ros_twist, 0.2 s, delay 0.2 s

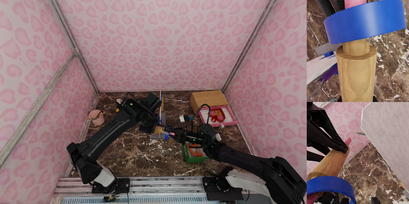R 215 -24 221, 32 94 -9, 74 -31 -60, 26. L 226 65 255, 20 -27 -94, -88 38 -30, 27. Camera -114 59 873, 64 1 -77, -1 -100 -2

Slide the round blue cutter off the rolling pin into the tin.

right_twist: {linear: {x: 0.001, y: -0.002, z: -0.002}, angular: {x: 0.00, y: 0.00, z: 0.00}}
right_gripper: {position: 0.025}
left_twist: {linear: {x: 0.000, y: 0.000, z: 0.000}, angular: {x: 0.00, y: 0.00, z: 0.00}}
left_gripper: {position: 0.017}
